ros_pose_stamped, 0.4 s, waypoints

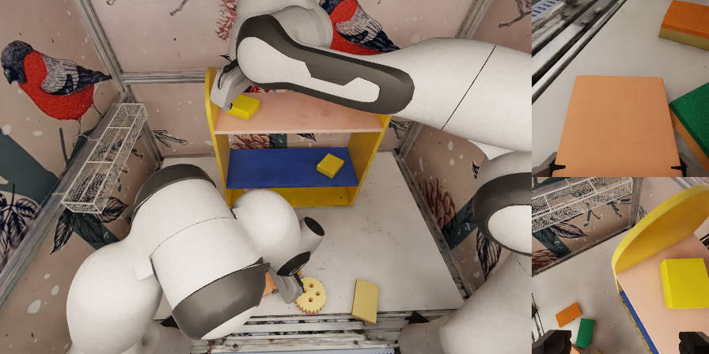R 465 137 543, 17 30 -94, 87 -50 0, 77. L 200 69 21, -22 44 -87, 90 44 0, 58. Camera -88 73 894, 64 0 -77, -1 -100 -1
right_pose: {position: {x: 0.4646, y: 0.1373, z: 0.5428}, orientation: {x: -0.853, y: -0.493, z: -0.149, w: 0.088}}
right_gripper: {position: 0.0768}
left_pose: {position: {x: 0.2002, y: 0.0691, z: 0.0206}, orientation: {x: -0.512, y: -0.819, z: -0.134, w: 0.219}}
left_gripper: {position: 0.0579}

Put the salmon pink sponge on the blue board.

right_gripper: {position: 0.0779}
left_pose: {position: {x: 0.2004, y: 0.0691, z: 0.0667}, orientation: {x: -0.512, y: -0.819, z: -0.135, w: 0.220}}
left_gripper: {position: 0.0524}
